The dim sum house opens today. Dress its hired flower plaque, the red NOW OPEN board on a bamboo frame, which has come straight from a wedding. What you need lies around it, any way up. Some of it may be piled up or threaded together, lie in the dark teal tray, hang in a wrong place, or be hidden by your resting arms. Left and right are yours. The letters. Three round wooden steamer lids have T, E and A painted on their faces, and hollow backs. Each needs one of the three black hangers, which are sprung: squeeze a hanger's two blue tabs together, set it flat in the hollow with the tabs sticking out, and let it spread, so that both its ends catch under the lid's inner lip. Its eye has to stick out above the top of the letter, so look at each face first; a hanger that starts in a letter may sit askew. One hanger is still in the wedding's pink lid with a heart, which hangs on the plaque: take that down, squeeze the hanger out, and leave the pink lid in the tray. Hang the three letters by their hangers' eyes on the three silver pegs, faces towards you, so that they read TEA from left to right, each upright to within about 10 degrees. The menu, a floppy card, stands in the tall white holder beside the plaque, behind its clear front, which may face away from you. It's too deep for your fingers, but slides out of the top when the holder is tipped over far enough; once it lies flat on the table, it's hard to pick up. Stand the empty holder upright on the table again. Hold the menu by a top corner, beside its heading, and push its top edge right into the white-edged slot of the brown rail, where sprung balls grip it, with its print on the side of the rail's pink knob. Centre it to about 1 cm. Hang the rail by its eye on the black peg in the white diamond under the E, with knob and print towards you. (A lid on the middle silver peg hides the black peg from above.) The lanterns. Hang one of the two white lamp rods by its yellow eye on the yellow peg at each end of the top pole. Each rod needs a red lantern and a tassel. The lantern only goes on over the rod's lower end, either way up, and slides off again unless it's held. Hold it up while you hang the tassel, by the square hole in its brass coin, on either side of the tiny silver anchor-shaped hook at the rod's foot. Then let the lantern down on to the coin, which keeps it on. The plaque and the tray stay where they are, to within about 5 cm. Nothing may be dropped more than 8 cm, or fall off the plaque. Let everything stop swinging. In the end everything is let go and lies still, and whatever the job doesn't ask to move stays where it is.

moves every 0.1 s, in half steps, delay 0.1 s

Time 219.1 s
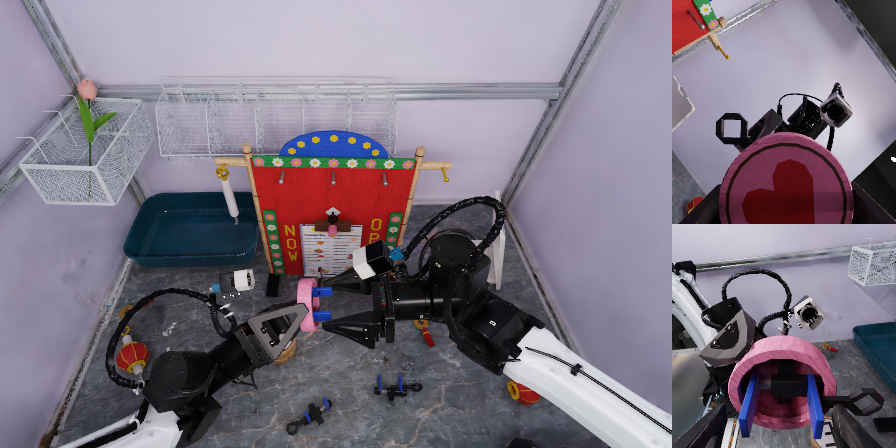C548 R496612315401514500502511599067 L491616318580457542488420441078

hold
hold
hold
R500498500500500500460
R500498500500500500460
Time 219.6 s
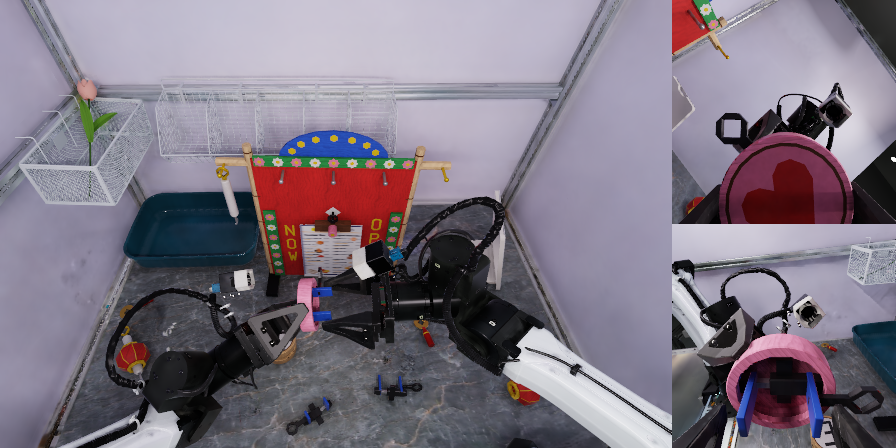C548 R495612315401514501502511599048 L491616318580457542488420441078

R500498500500500500475
R500498498500500500486
R500498498500500500487
R500500500500500500487
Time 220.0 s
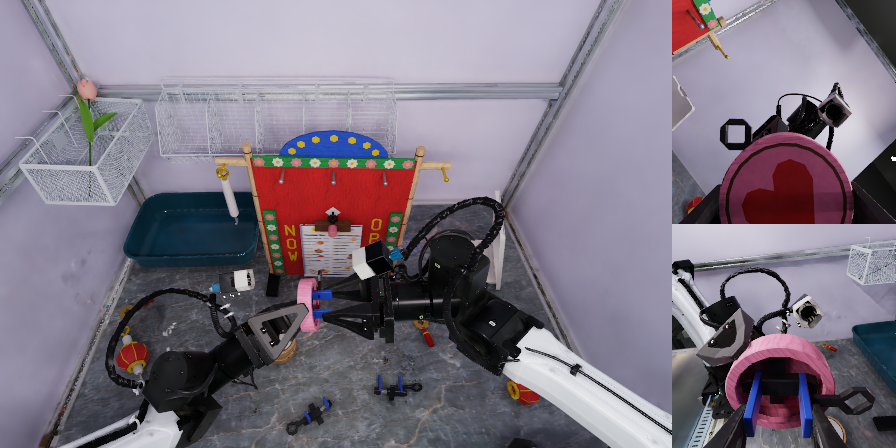C548 R495612315401514501503511599038 L491616318580457542488420441078

R503500506500510498490
R504502512501518496490
R504500503502520498490
R506500497502520498490
R506500497500514498490 L504500497
R504500501500506500490 L504500497
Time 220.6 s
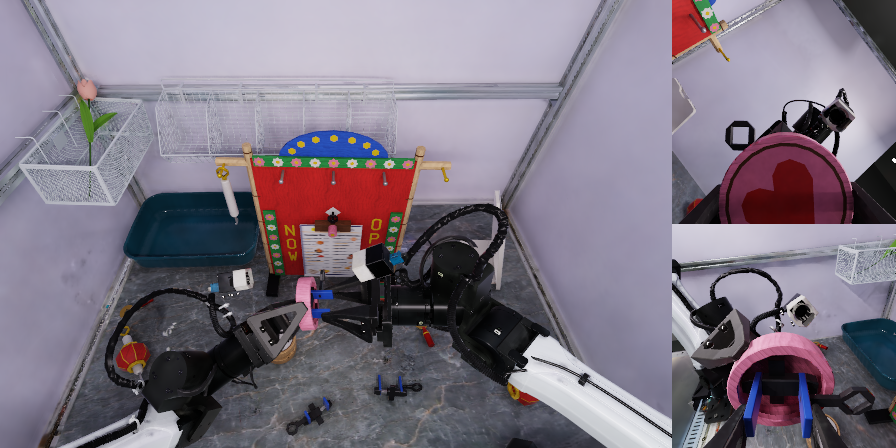C548 R495612315402515510511509599037 L491616318580457542489420441078

R505502505
R505502507
R509502509
R513502506
R517502506
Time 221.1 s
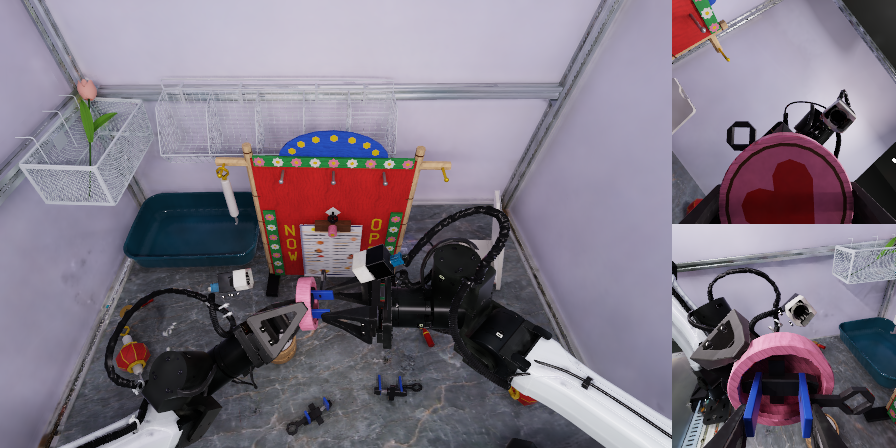C548 R496612315402516510512510599037 L491616318580457542489420441078

R519500506
R514498502
R512496500
R510496501
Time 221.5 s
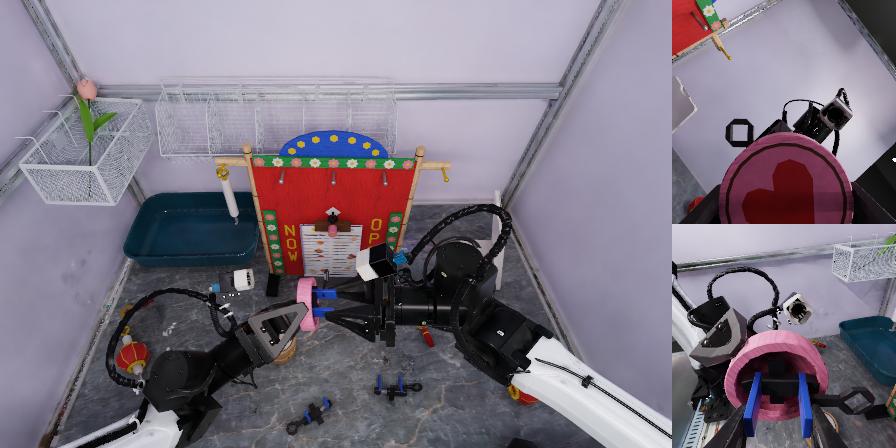C548 R497612316402516509511511599037 L491616318580458542489420441078

R510496501
R510496501
R510496501
R508496501
R504498501
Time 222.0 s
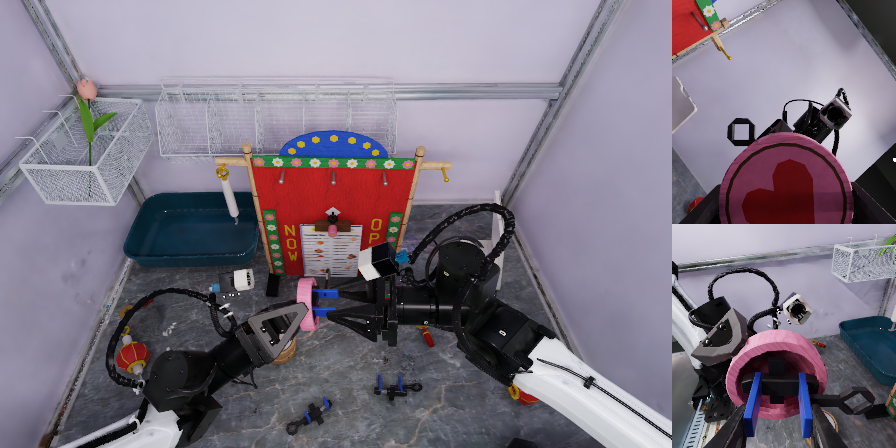C548 R498611316402515510511511599037 L491616318580458542489420441078

hold
hold
hold
hold
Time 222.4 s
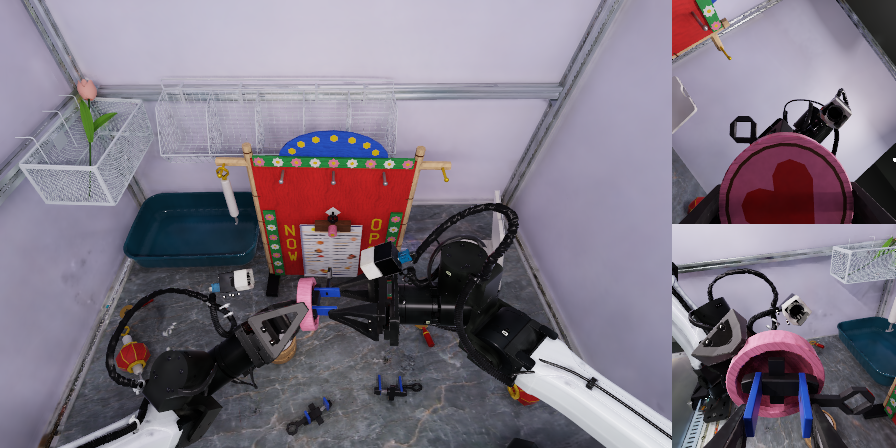C548 R498611316402515510512510599037 L491616318580458542489420441078

hold
R508504497500502498490
R514504496497504496490
R512504496
R514500496
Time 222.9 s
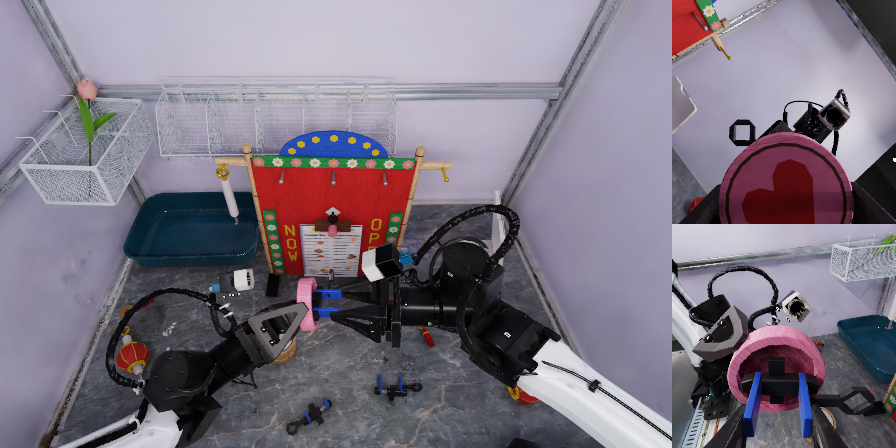C548 R499612315402516510512510599037 L491616318580458542489420441078

R514500498
R516500500500504498490
R516496498500504500490
R516496496502504500490
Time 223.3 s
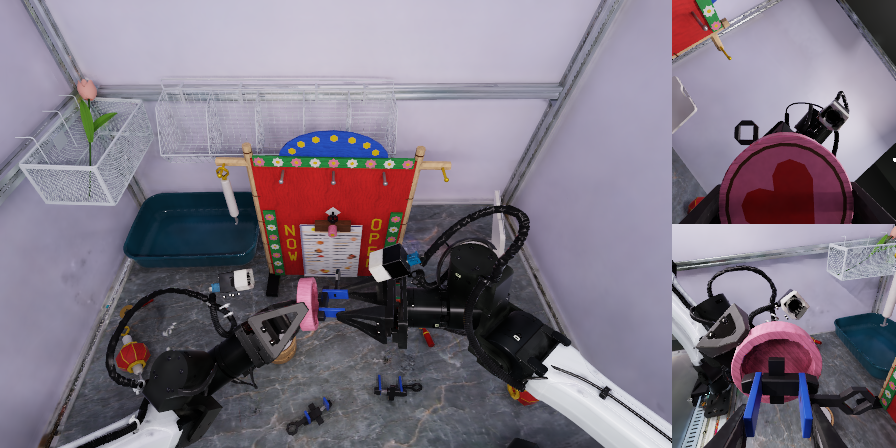C548 R502611315402516512514510599037 L491616318580458542489420441078

R510496497
R506498499
hold
hold
